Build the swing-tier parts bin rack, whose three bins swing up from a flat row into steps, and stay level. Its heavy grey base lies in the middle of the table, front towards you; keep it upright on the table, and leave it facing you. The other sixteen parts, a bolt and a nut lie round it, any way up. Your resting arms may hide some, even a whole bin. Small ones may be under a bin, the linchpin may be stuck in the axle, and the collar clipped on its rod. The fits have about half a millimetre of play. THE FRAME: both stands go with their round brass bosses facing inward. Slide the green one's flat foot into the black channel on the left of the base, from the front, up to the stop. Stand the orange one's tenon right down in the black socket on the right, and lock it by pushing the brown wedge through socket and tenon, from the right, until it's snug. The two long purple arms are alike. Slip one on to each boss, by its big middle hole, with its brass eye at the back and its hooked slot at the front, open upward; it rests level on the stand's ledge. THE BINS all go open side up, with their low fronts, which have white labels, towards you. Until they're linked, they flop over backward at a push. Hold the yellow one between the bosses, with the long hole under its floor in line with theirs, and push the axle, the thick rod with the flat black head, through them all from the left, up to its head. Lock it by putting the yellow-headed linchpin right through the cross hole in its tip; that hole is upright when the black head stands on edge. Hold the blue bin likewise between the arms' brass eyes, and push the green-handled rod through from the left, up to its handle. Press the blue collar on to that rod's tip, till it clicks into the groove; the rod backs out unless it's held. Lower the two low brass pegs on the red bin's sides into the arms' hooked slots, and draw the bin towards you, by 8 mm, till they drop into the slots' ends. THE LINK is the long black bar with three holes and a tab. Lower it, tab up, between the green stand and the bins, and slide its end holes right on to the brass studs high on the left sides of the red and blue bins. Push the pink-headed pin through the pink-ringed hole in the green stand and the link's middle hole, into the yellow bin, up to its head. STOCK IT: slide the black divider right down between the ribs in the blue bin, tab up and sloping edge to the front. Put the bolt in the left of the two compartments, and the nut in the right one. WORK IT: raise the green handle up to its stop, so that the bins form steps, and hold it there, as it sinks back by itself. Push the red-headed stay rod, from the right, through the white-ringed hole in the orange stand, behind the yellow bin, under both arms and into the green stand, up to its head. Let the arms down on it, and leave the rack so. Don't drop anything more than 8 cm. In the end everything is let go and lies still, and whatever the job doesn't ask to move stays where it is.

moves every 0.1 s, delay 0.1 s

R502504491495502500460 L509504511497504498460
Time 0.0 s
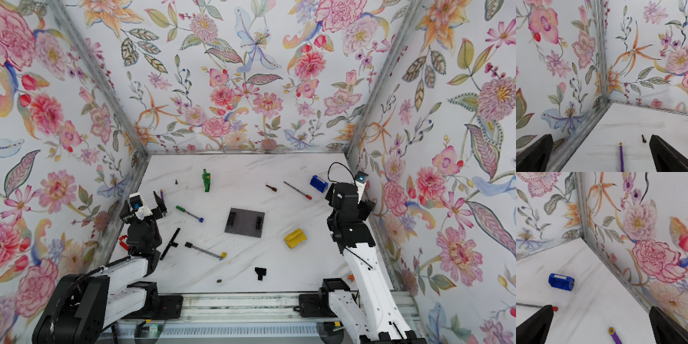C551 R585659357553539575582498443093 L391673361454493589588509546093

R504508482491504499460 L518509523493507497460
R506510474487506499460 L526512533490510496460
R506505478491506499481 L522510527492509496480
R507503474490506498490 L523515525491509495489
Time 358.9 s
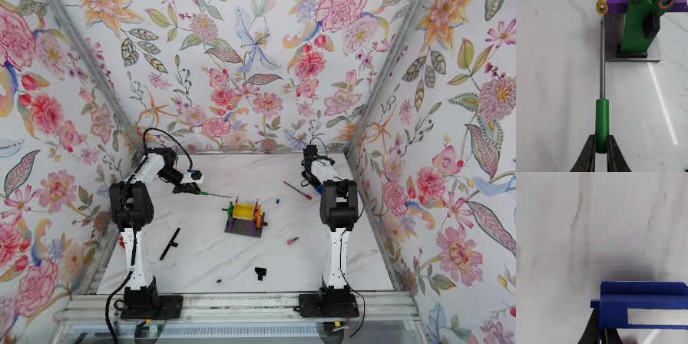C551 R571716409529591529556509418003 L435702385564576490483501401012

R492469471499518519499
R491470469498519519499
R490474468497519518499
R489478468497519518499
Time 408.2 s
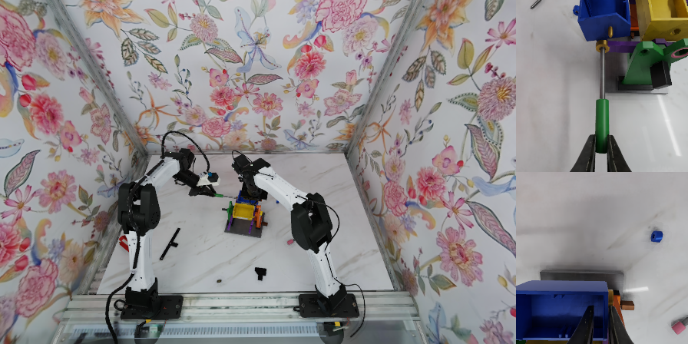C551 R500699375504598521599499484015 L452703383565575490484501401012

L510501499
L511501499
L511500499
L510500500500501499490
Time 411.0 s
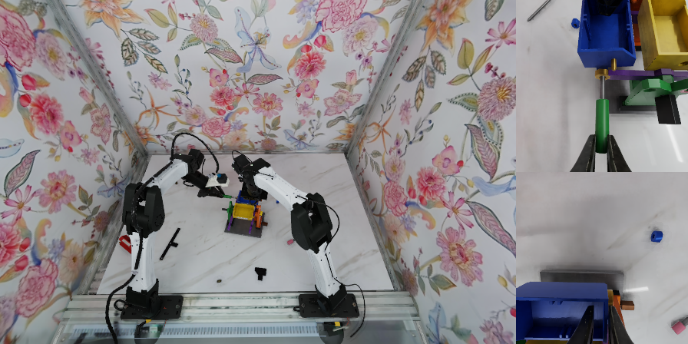C551 R500699375504598521599499484015 L461703382566574489483501401012

hold
hold
hold
L500502500
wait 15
L500502500
L500503500
L500503500
L500503500
L500503500
L500503500
L500503500
L500502500
hold
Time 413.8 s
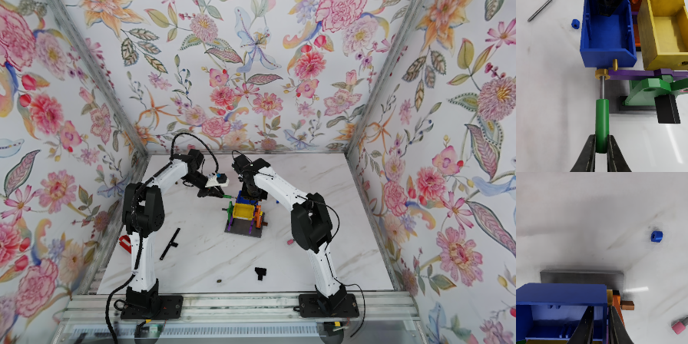C551 R500699375504598521599499484015 L461703381567574489483501401012

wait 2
L503501499
L506501498500501500490
L506500498
L507500498
L506500499
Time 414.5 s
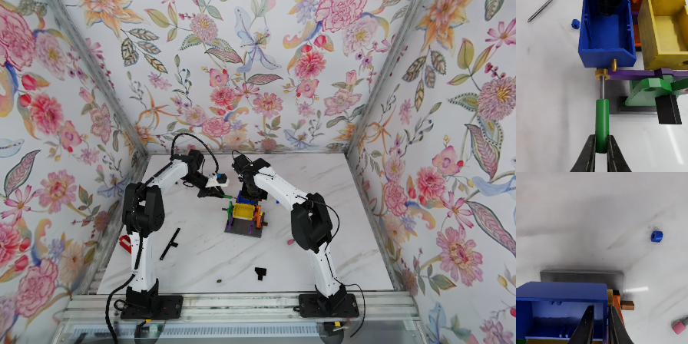C551 R500699375504598521599499484015 L462703382567573489483501401012

L506500499
L509500498
L511500498
L513500498
L513500497
L512500497
L512500498
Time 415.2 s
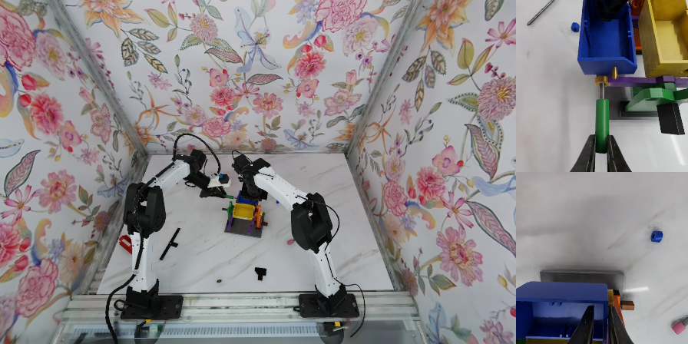C551 R500699375504598521599499484015 L464703381567573489482501402012

L512500498
L512499498
L509500498
L507500498
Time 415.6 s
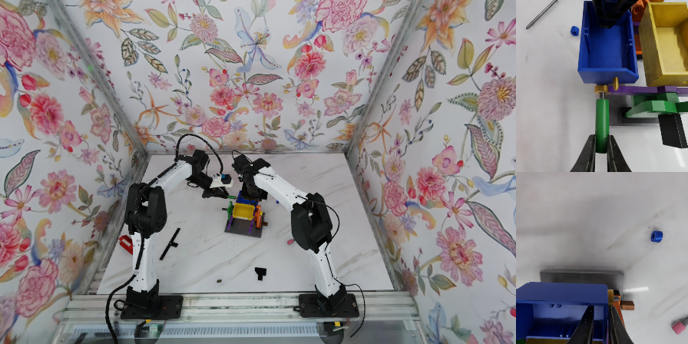C551 R500699375504598521599499484015 L466703381568573489482501402012

L505500499
L504500499
L504499499
L504499499
L504499499
L504499499
L504499499
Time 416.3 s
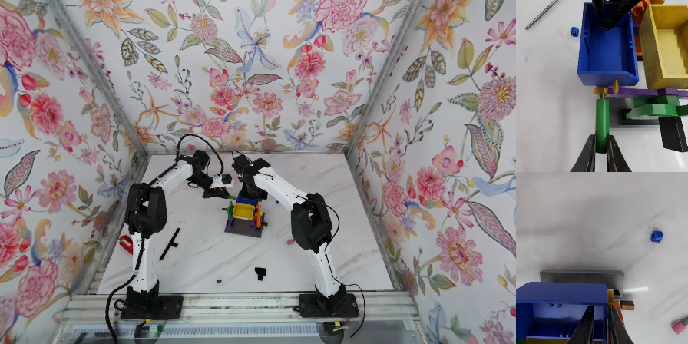C551 R500699375504598521599499484015 L467703381568573488483501402012

L504499499
L502500500
hold
hold
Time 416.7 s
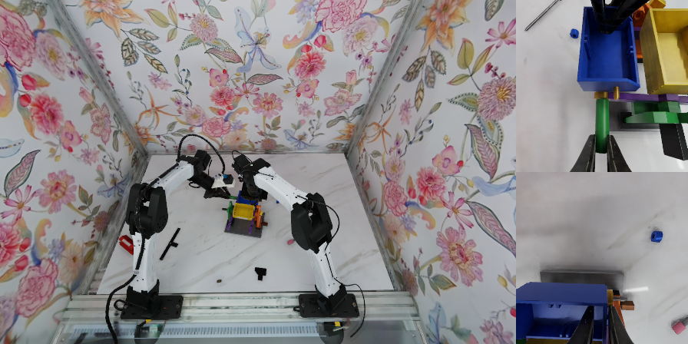C551 R500699375504598521599499484015 L468703381568573488483500402012

hold
R499478497
R499456495500499500500
R504450500500493503500
R511461500497487504500
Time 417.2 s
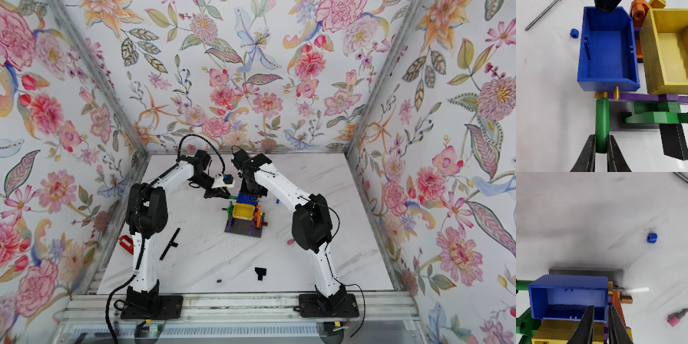C551 R499689376501597525599502485015 L468703381568573488483500402012

R517484498494480504531
R519490502495477505531
R515489506499474508517
R510487505502472510500
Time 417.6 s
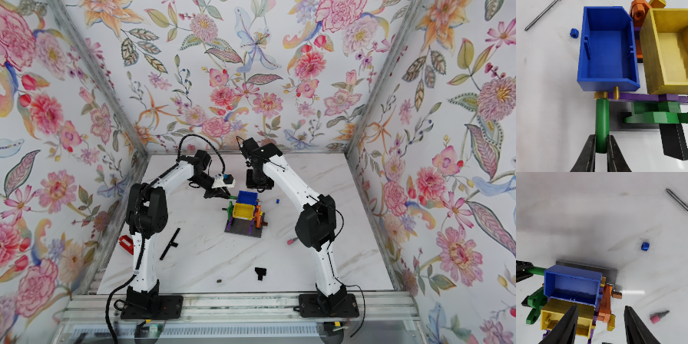C551 R504683379494598521600506499045 L468703380568573488483500402012

R506486506505471511500
R504485509507471512500
R504484511510471512500
R505483511511471512500
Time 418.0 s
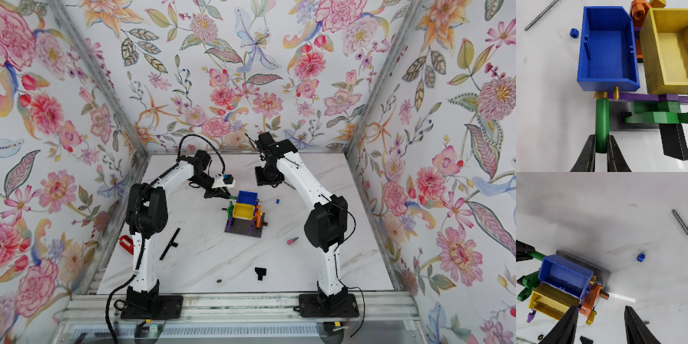C551 R509679381482596521596513523045 L468703380568573488483500402012

R505483511513471511500
R504483512514471511500
R505497513513471510500
R505511514512470509500
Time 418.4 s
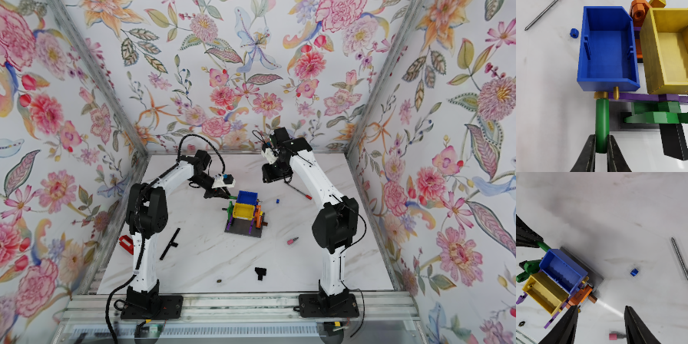C551 R513676384471593523588517543045 L468703380568573488483500402012

R506525514511471509500
R506532514511472509500
R502525512511477509500
R502526511512477509500
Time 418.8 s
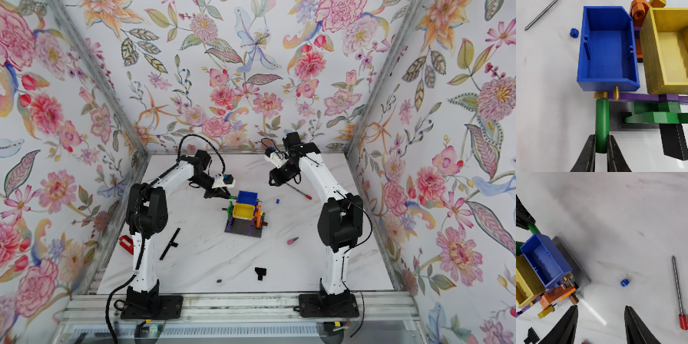C551 R519685388460589520573518566045 L468703381568573488483500402012

R503530511512476510500
R503526509510480509500
R506530507511480510500
R507535505512478511500
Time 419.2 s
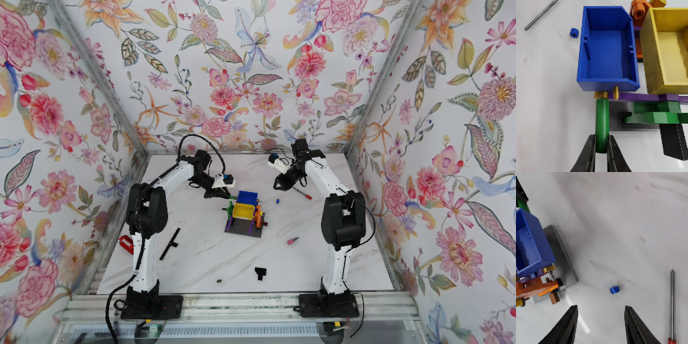C551 R522692390453586520561516578045 L468703381567573488483500402012

R504532502510481510500
R506532501512481510500
R505530499513482510500
R504527498512483510500
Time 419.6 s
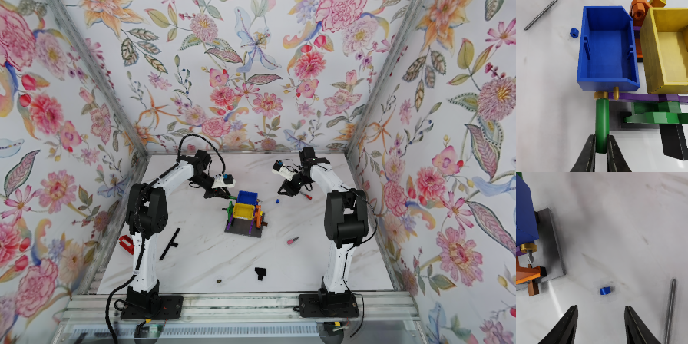C551 R527702390444581519545511589045 L468703381567573488483500402012

R503525499510486509500
R499523500509489509500
R498522497506491508500
R498521496504492508500
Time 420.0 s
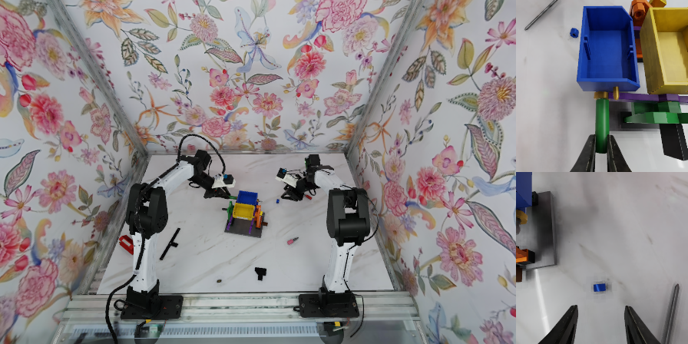C551 R529708390439577519535504594045 L468703381567573488483500402012

R498518498503494507500
R498516497503495507500
R497516495502495506500
R497515495501496506500
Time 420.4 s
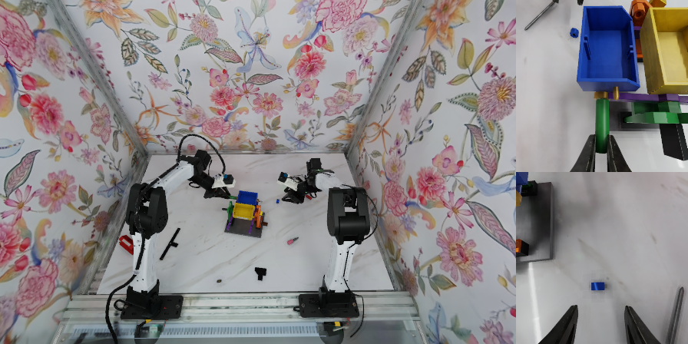C551 R530712390437575520530500595045 L468703381567573488483500402012

R498515495501496506500
R498514495500496506500
R497512495499497506500
R496510495499498506500
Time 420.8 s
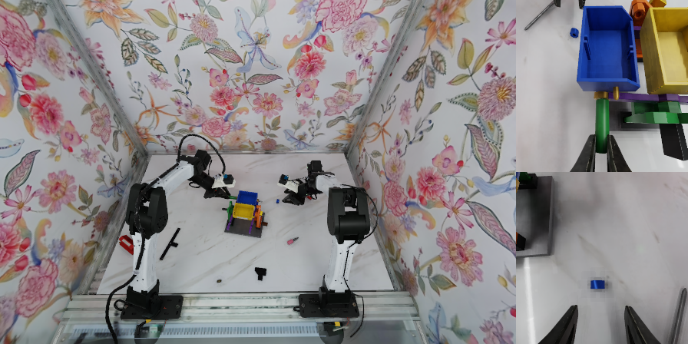C551 R531714390436574520528498596045 L468703381567573488483500402012

R495508495498498506500
R496508494498498506500
R496507495498498506500
R496507495498498506500
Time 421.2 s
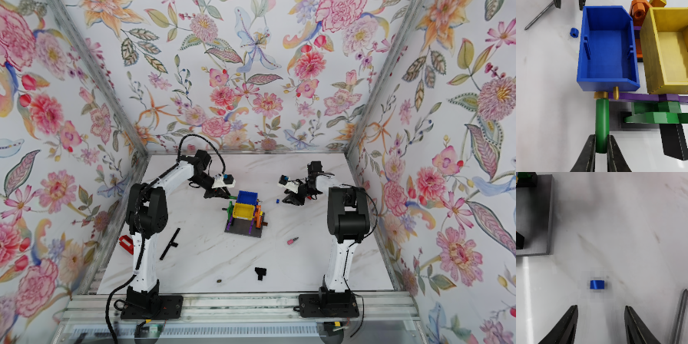C551 R531715390435574520527497596045 L468703381567573488483500402012

R496507495497499505500
R496507495497499505500
R496507495497499505500
R496507495497499505500
R496507495497499505500
R496507495497499505500
R497507495497499505500
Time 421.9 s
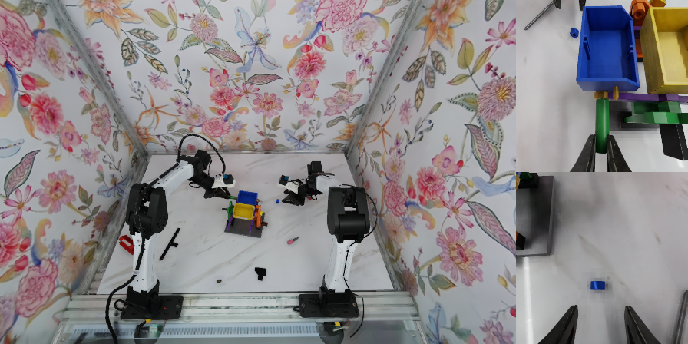C551 R530715390434573520527498596045 L468703381567573488483500402012

R498505496498499504500
R499502497
hold
hold
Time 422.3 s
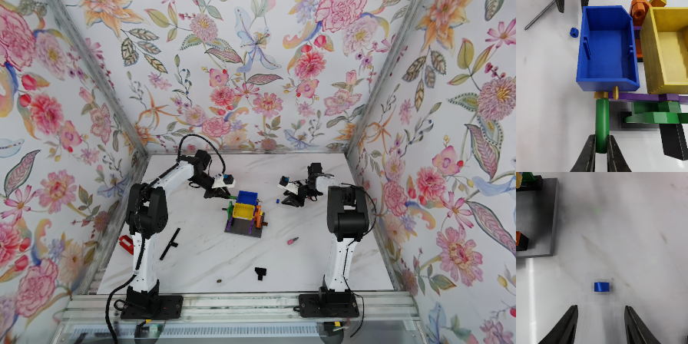C551 R530717389432571518526501596045 L468703381567573488483500402012

hold
hold
hold
hold
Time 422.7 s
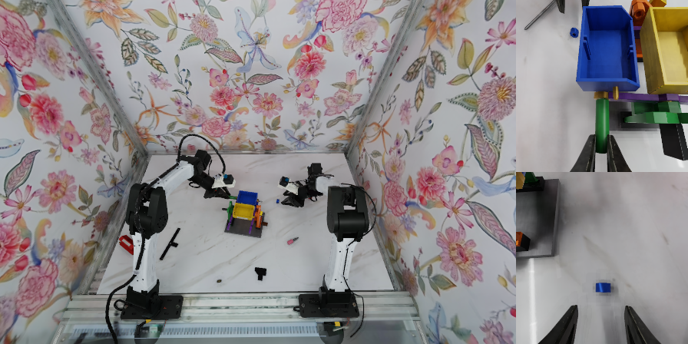C551 R530717389432571518526501597045 L468703381567573488483500402012

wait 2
R495506502
R490511503
R487515503
R488515503
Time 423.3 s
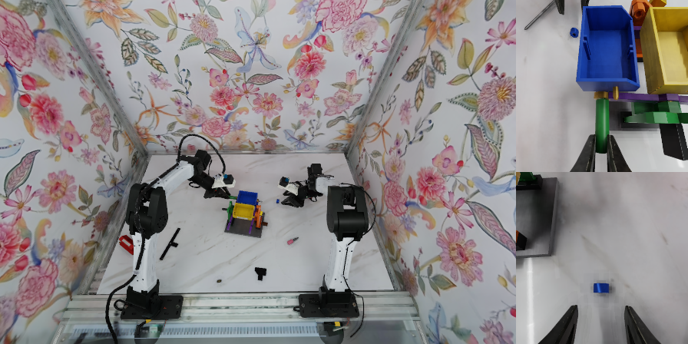C551 R529718389431570518526500597045 L468703381567573488483500402012

R487513502
R489510503
R493507503
R493507503
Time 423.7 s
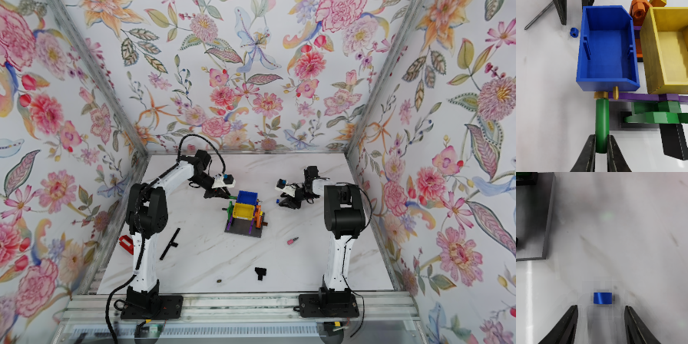C551 R527722389431570518526500597045 L468703381567573488483500402012

R493507502
R492509502
R491510501
R493508501
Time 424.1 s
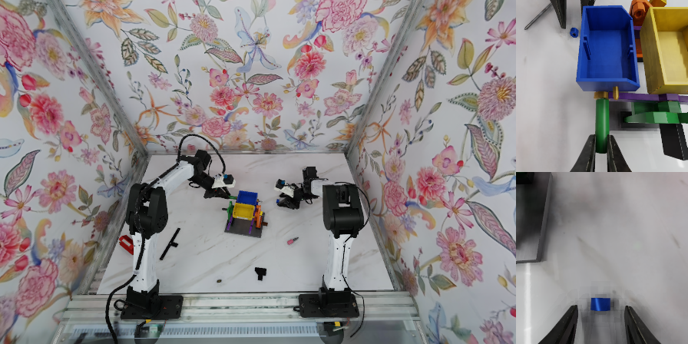C551 R525723390431570518526500597045 L468703381567573488483500402012

R495505500
R497503500
R497503500
R497503500
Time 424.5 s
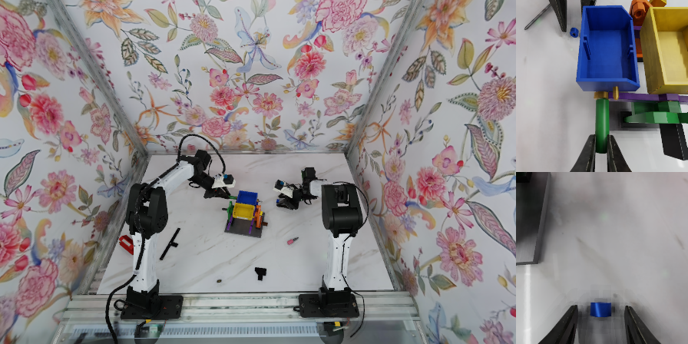C551 R525724390431570518526500597045 L468703381567573488483500402012

R497502500
R497502500
R497503500
R497503500
R497502500
R497502500
R497503500
R497503500
R497502500
R497502500
R497503500
R497503500
R497502500
R497502500
R497503500
R497502500
R497503500
R497502500
R497502500
R497503500
R497503500
R497502500
R497503500
R497503500
R497502500
R497502500
R497503500
R497503500
R497503500
R497502500
R497502500
R498502500
R499502500
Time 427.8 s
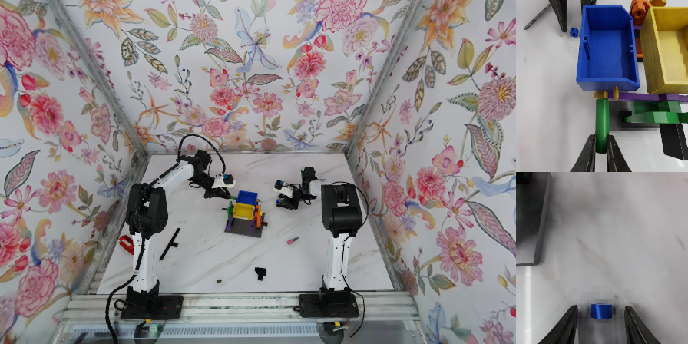C551 R524724390430570518526500597045 L468703381567573489483500402012

R499503500
R499503500
R499502500
R499502500
R499502500
R499502500
R499502500
R499502500
R500502500
R501502501
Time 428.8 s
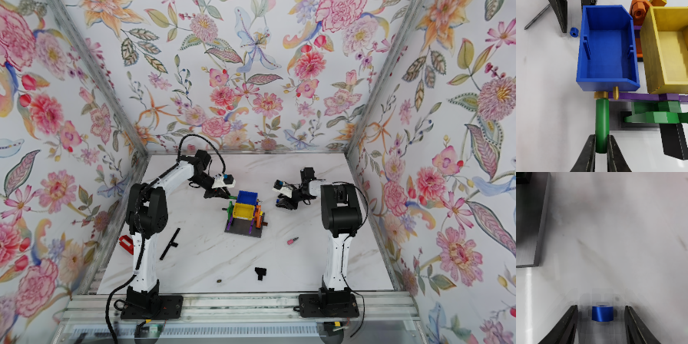C551 R524725390431570518526501597045 L468703381567573489483500402012

hold
hold
hold
hold
R501500501501500499460
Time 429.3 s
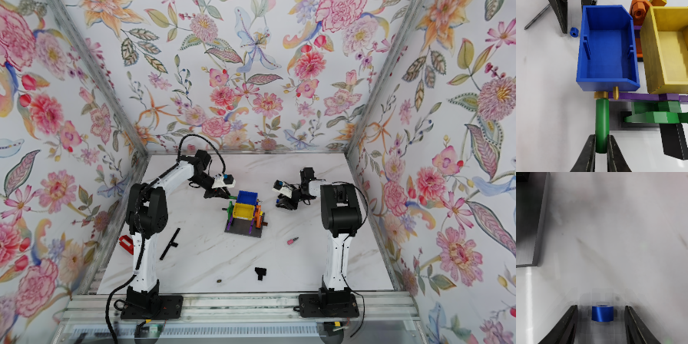C551 R524725390431571518526501596045 L468703381567573489483500402012

R500500501501500500460
R500499501501500500476
R500499500500500500483
R500499500500500500483
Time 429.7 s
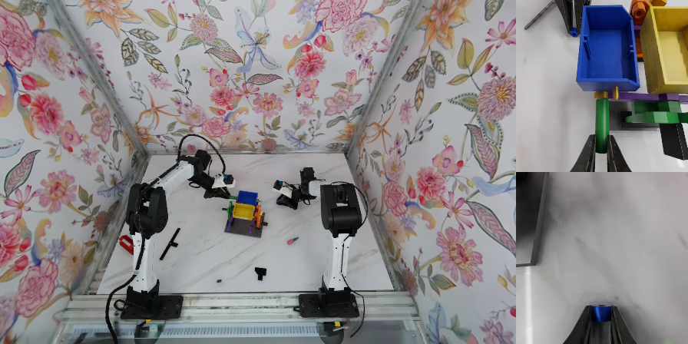C551 R524725390432571518526501596018 L468703381567573489483500402012

R500499500500500500483
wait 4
R497478495
R494457491500498500490
R487441478501496500490
R482430469503494501490
R480444471503494501490
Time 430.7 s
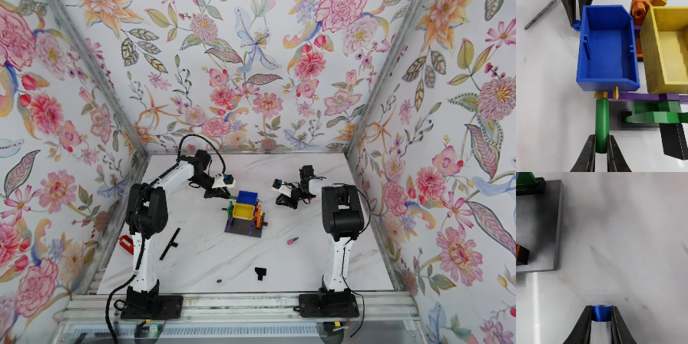C551 R523720387432572515525503597018 L468703381567573489483500402012

R482468473500495501490
R486489478497497500490
R490496482496499500490
R492492487
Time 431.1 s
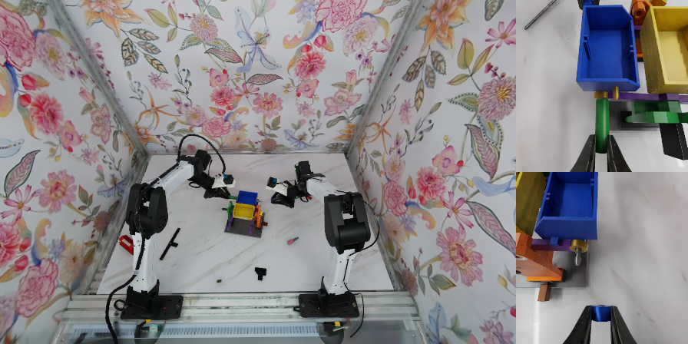C551 R516707380431571514519500598018 L468703381567573489483500402012

R493487492501500501490
R494486493
R493486494503499501490
R493486494503499501490
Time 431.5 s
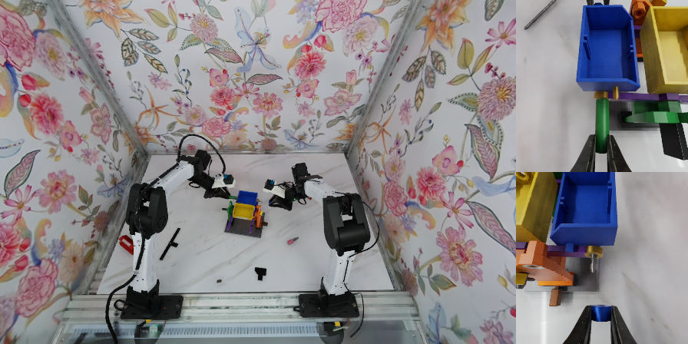C551 R513707377431571510518504598019 L468703381567573489483500402012

R494487497504499501490
R497487498504499500490
R499488500504500500490
R500488501504500501490
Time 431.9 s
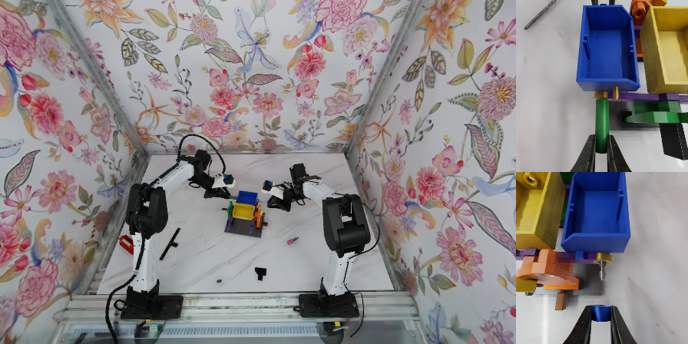C551 R512707375431571509517504598019 L468703381567573489483500402012

R500488501504500501490
R500488501504500501490
R500488501504500501490
R500488501504500501490
R500488501504500501490
R500489501503500501490
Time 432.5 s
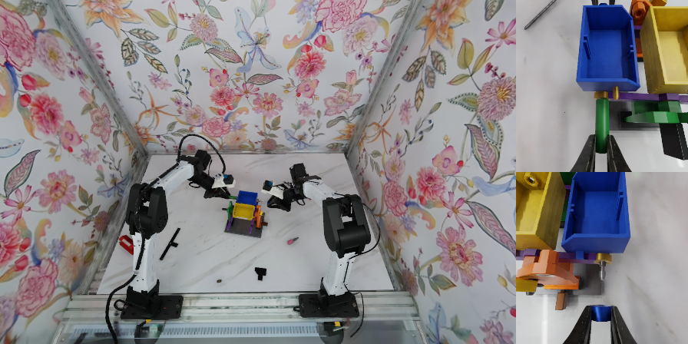C551 R512707375431571510517504598019 L468703381567573489483500402012

R500494500
hold
hold
hold
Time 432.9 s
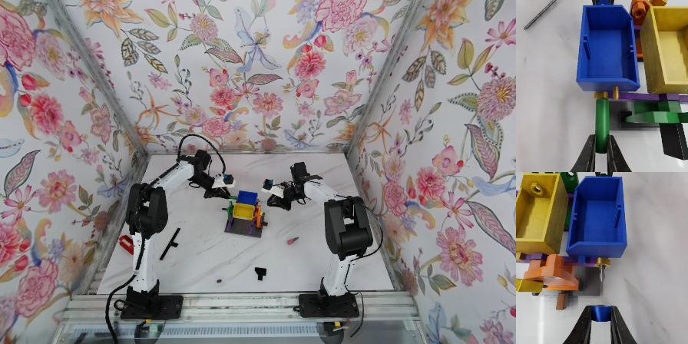C551 R512704375430571512518501598019 L468703381567573489483500402012

R496500501
R492500501
R490500502
R489501503
R491501504
R492501505
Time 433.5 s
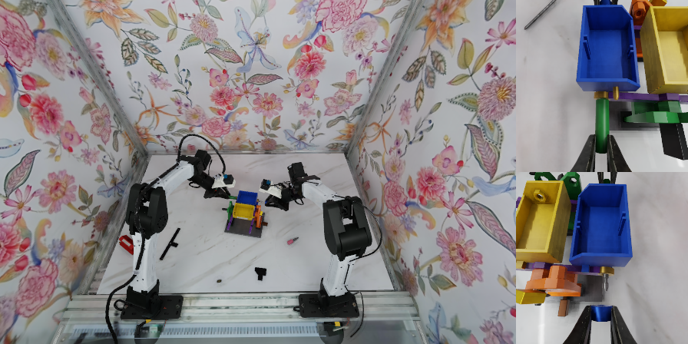C551 R509704375430570511517501599019 L468703381567573489483500402012

R491502505
R492502506
R494502506
R497502506
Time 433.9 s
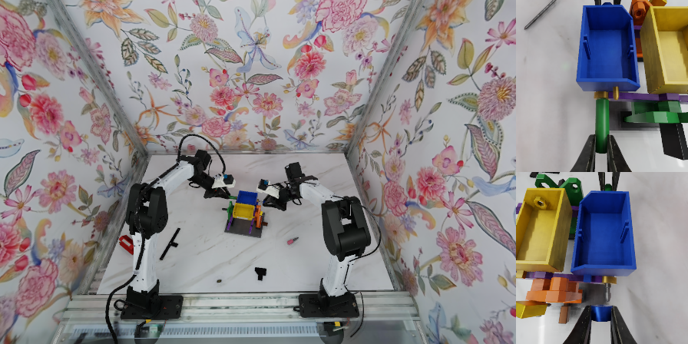C551 R507703375430570511517501599019 L468703381567573489483500402012

R498502507
R498502506
R498502506
R498502506
R498502506
R498502506
R498503505
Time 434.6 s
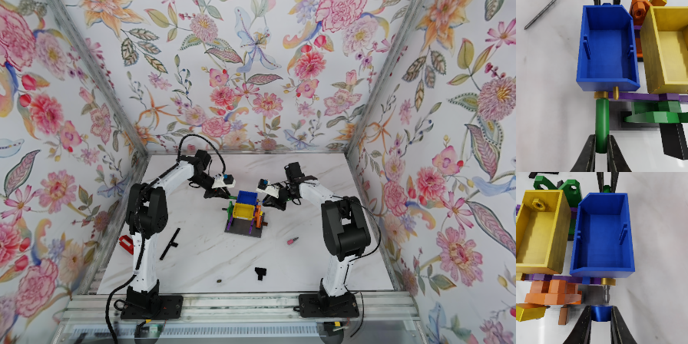C551 R507703375430570512518501598019 L468703381567573489483500402012

R499504504
R499504504
R499504504
R499504504
R499504504
R499504504
R499504503
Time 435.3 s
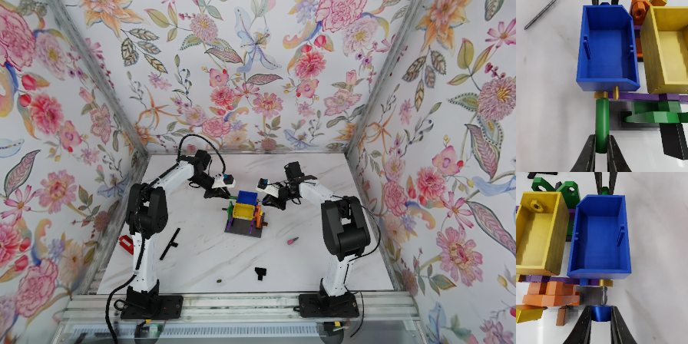C551 R506703376430570512518501598019 L468703381567573489483500402012

R499503501
hold
hold
hold
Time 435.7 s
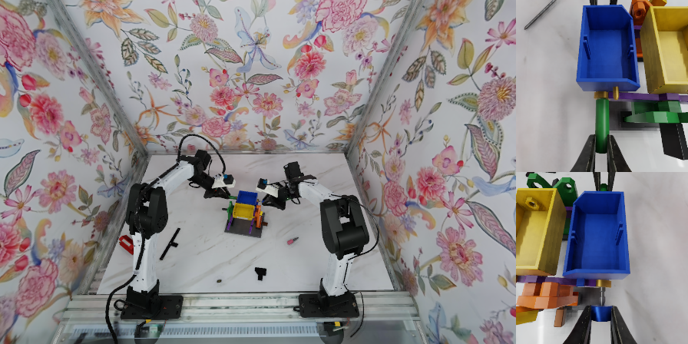C551 R506704376430571512518501598019 L468703381567573489483500402012

hold
R499500501
R498500501
R497500501
R497500500
R496500501
R495500501
R494499501
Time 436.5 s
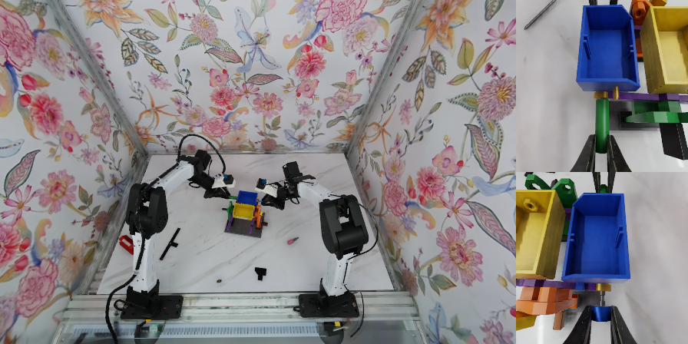C551 R505704376430571512518501598019 L468703381567573489483500402012

R493499501
R493499501
R491499501
R492498501
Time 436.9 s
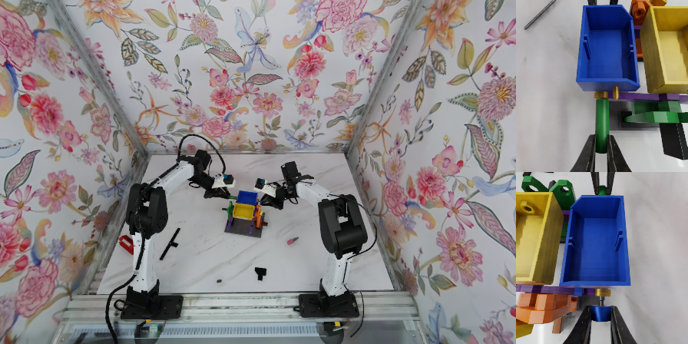C551 R504704377431571512518501598019 L468703381567573489483500402012

R494498501
R497498500
R498499500
hold
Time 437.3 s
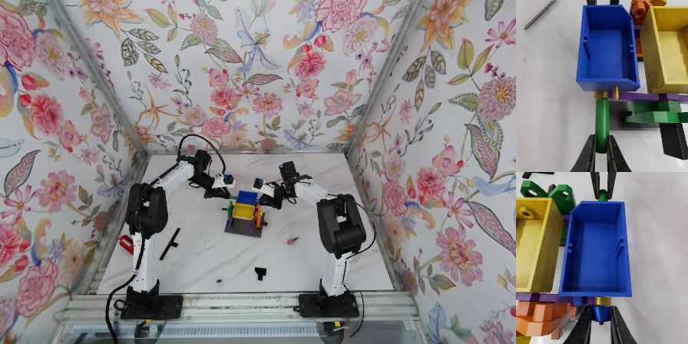C551 R503704377431571512518501598019 L468703381567573489483500402012

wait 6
R500500500
R500500500500500500514
R500500500500500500514
R500500500500500500512
hold
hold
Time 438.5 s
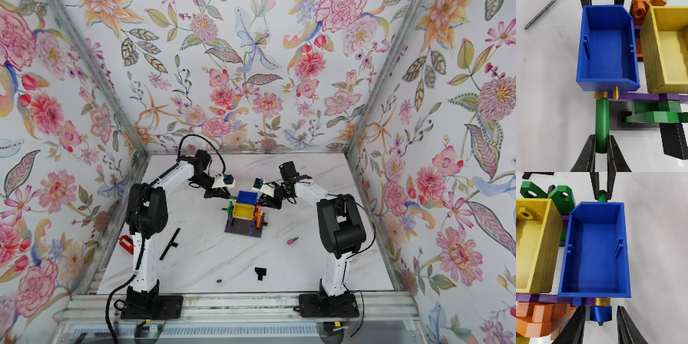C551 R502704377431571512518501598031 L468703381567573489483501402012

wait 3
L498500501
L496500502
L496500502
L496500501
L496500501
L496500501
L497500501
L497500501
L497500501
L498500501
L498500501
